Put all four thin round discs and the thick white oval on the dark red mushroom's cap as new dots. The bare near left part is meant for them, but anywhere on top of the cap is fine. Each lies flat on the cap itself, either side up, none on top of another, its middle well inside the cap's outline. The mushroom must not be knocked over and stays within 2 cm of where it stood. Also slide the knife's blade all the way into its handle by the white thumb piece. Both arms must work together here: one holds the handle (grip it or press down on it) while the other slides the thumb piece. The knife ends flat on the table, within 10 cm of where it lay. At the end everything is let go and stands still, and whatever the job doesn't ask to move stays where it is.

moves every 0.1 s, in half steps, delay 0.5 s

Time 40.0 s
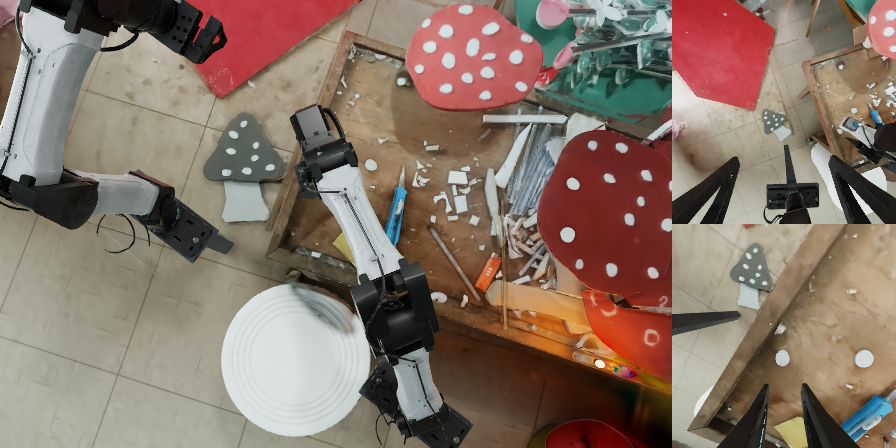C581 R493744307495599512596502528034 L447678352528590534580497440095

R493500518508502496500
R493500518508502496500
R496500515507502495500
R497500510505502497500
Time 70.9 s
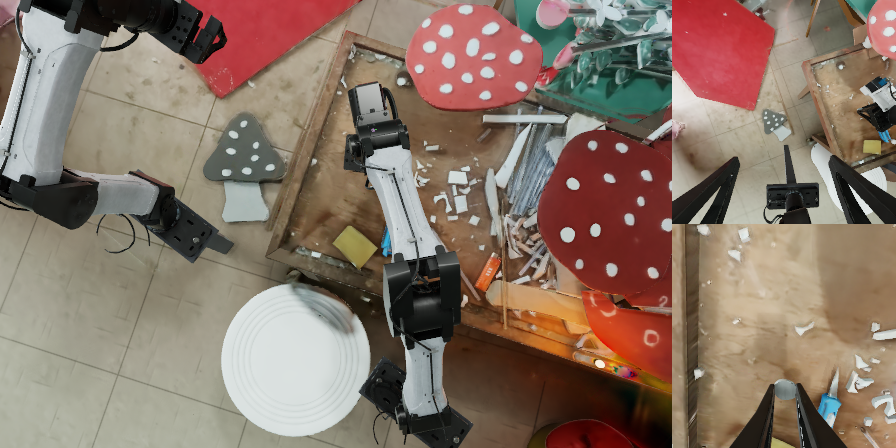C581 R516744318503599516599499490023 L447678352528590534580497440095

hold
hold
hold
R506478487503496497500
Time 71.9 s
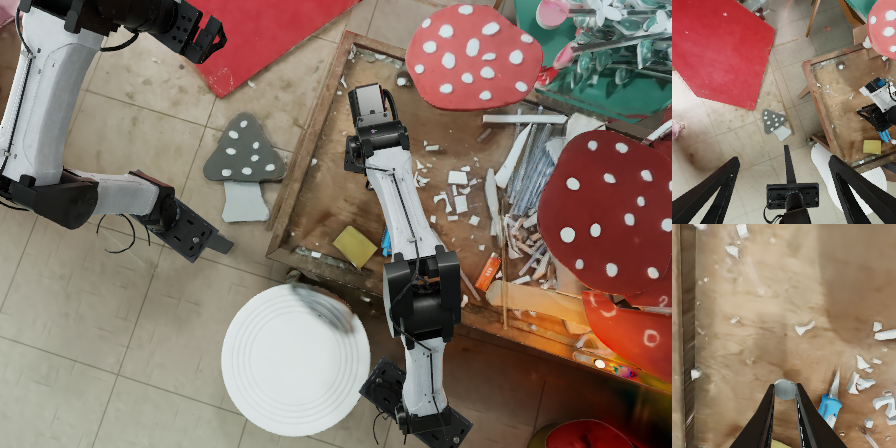C581 R517745316503599515600498491023 L447678352528590534580497440095

R592452459506492492500
R579470463502492494500
R552484470500492497500
R552482470498494499500
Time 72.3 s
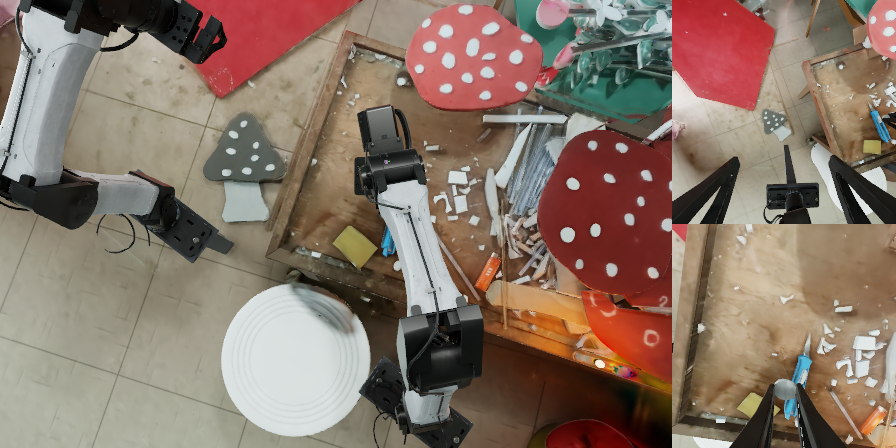C581 R523729304507597523600493499023 L447678352528590534580497440095

R558476472
R572474468499496504500
R554480472498496506500
R551482475498498509500
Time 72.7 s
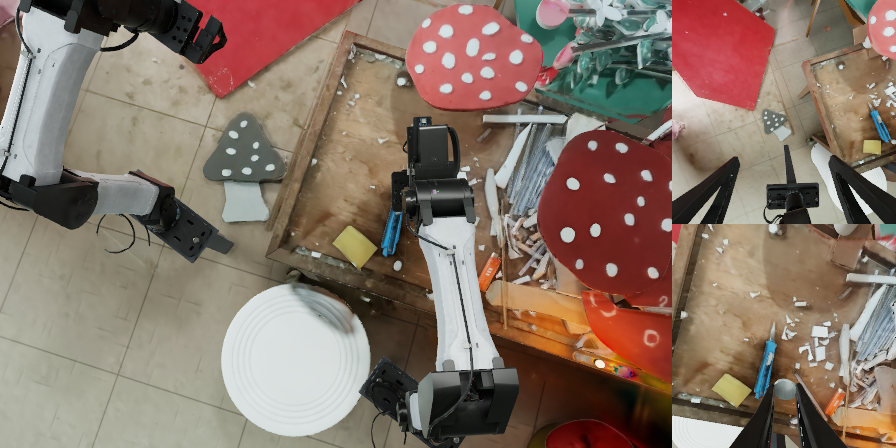C581 R538719298510595529599489500023 L447678352528590534580497440095

R552486477497498510500
R562484478496500512500
R554480484498500512500
R553478491498500512500
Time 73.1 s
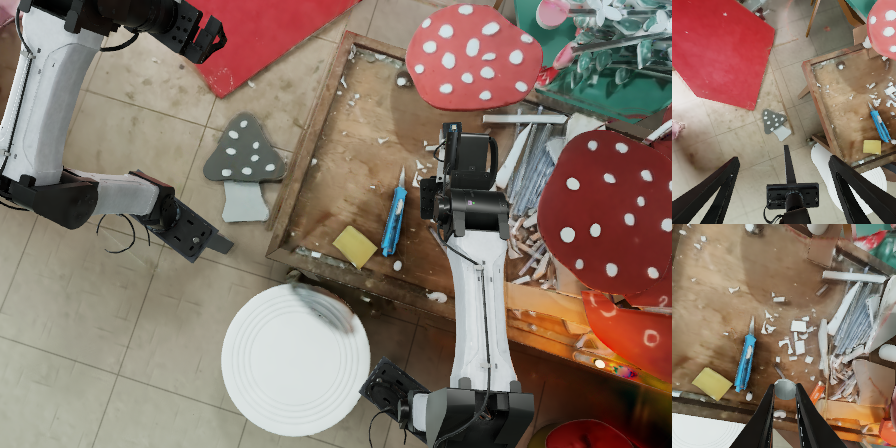C581 R550715295512595530599488499023 L447678352528590534580497440095

R555484493496500515500
R565490493493502518500
R553502494493504518500
R551512495492504519500
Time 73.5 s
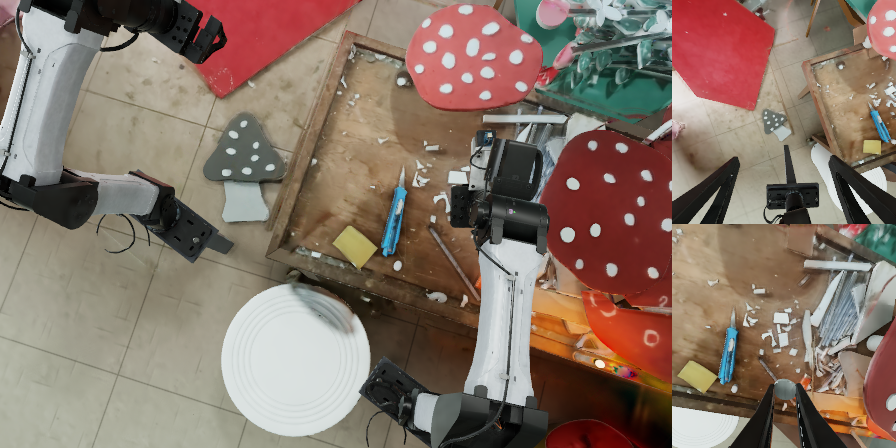C581 R561713291511595528599490496023 L447678352528590534580497440095

R551512495490506522500
R564510500491508524500
R552510499491508521500
R551518495491510524500
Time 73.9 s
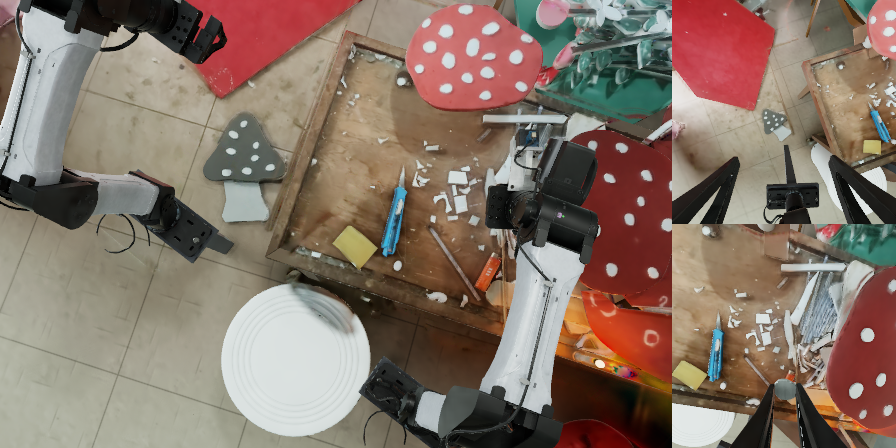C581 R575708289509595528599493491023 L447678352528590534580497440095

R548522498489512527500
R562524503488516531500
R547526499489512527500
R535542495490508525500
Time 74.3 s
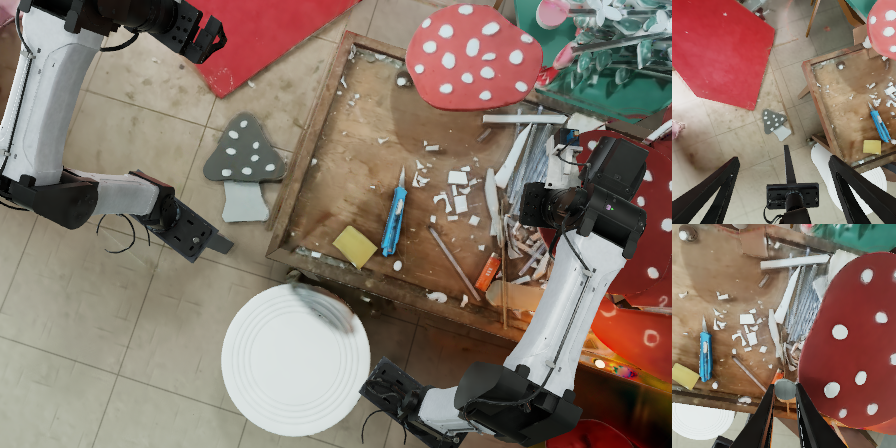C581 R585708289506596526599498486023 L447678352528590534580497440095

R522552492491504524500
R511548499494502521500
R502544504497500516500
R493534502499500514500
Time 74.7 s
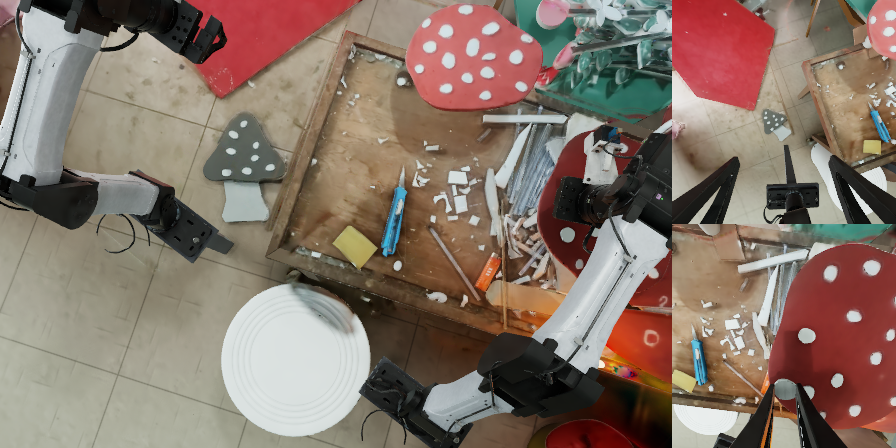C581 R597709290502597523597504478023 L447678352528590534580497440095

R489528504500500513500
R489524504501500511514
R491522505500500510507
R491518505501500508500
